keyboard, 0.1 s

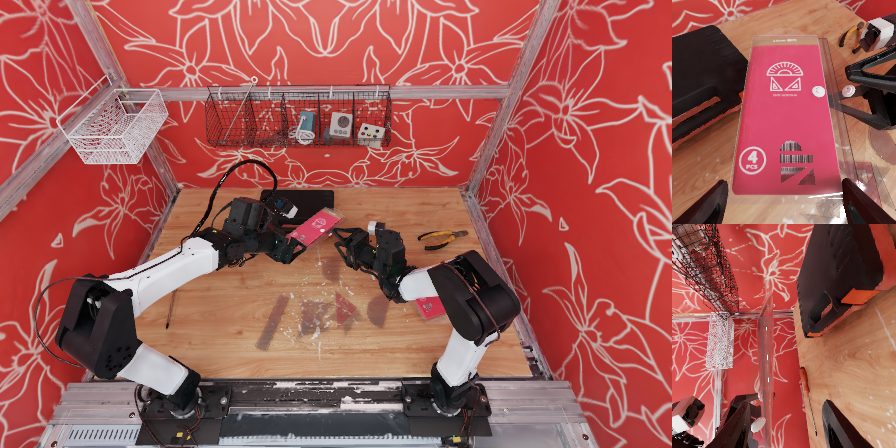R 3 692 567, -74 14 66, 11 99 -10, 53. L -122 672 540, 57 64 51, 75 -13 -65, 80. Camera 848, 0 74 67, 100 0 0

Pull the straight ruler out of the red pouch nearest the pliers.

R> d6 r5 w1 L> x41
